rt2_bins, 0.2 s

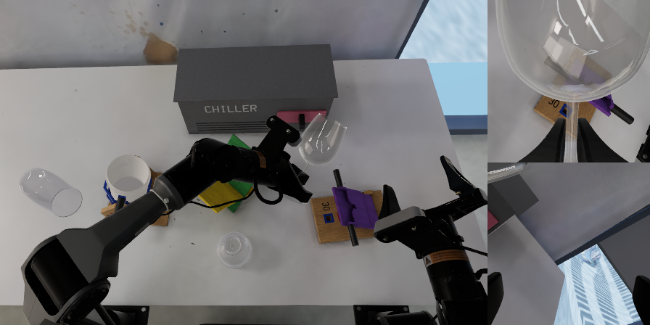R 232 -289 321, 99 1 -17, 14 -61 78, 99. L 277 -105 234, 17 -68 -71, -76 -55 35, 8. Camera 6 -18 852, 44 4 -90, 1 -100 -4

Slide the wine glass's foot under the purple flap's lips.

0 106 127 113 172 146 119 0 125 91 116 139 95 105 255
